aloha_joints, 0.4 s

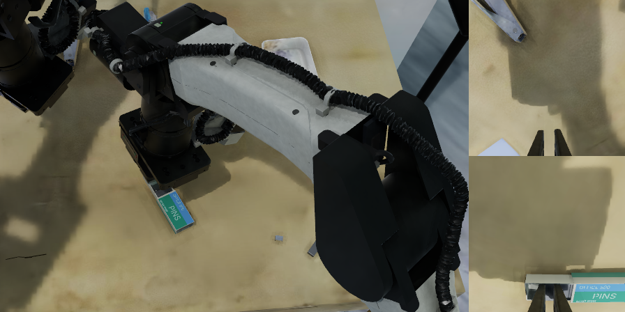R joints 37 137 116 -70 -3 99, 362 -28 17, -4 2 -100, -89 -46 3, 8. L joints -23 128 108 -56 0 15, 454 118 61, 23 -10 -97, -61 -79 -6, 10. Camera -2 8 703, 49 -16 -85, -8 -99 14
[-0.400, 2.238, 1.890, -0.975, 0.002, 0.265, 0.11, 0.648, 2.397, 2.018, -1.214, -0.045, 1.737, 0.08]

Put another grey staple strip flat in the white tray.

[-0.400, 2.237, 1.888, -0.975, 0.002, 0.265, 0.09, 0.656, 2.405, 2.025, -1.215, -0.013, 1.736, 0.24]
